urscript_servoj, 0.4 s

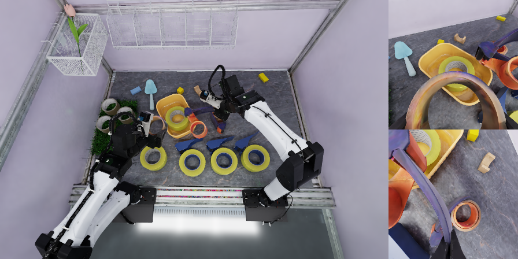R joints 28 102 89 -50 -8 -37, 377 -76 169, 35 34 -87, 88 -43 19, 3. L joints -18 47 34 -19 7 1, 277 189 189, 76 -38 -53, -42 -91 5, 86. Camera 0 0 851, 38 3 -93, 2 -100 -3
servoj([0.4926, 1.7745, 1.5618, -0.8659, -0.1363, -0.6457]) # right
rq_move(246) # right
servoj([-0.3109, 0.8209, 0.5985, -0.3298, 0.1217, 0.0220]) # left
rq_move(16) # left

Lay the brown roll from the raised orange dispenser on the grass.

servoj([0.4926, 1.7745, 1.5618, -0.8645, -0.1363, -0.6457]) # right
rq_move(255) # right
servoj([-0.0538, 0.7589, 0.5343, -0.4183, 0.2623, 0.1359]) # left
rq_move(129) # left
